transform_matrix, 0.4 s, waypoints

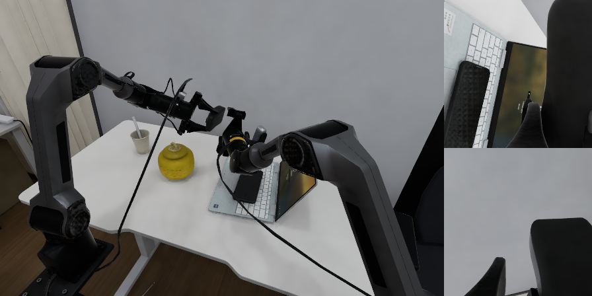R 469 107 224, 87 49 -5, -19 22 -96, 100. L 468 170 234, 48 -74 -46, 24 -40 89, 64. Camera -189 -102 620, 77 27 -58, 33 -95 0
right matrix: 0.462 -0.185 0.868 0.469 -0.840 0.224 0.495 0.107 -0.286 -0.957 -0.052 0.224; gripper: 0.100
left matrix: 0.842 0.244 0.482 0.468 0.540 -0.395 -0.743 0.170 0.009 0.885 -0.465 0.234; gripper: 0.064

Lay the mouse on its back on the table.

right matrix: 0.471 -0.179 0.864 0.468 -0.833 0.231 0.502 0.110 -0.290 -0.956 -0.041 0.226
left matrix: 0.842 0.246 0.480 0.468 0.539 -0.393 -0.745 0.170 0.006 0.886 -0.464 0.234; gripper: 0.058
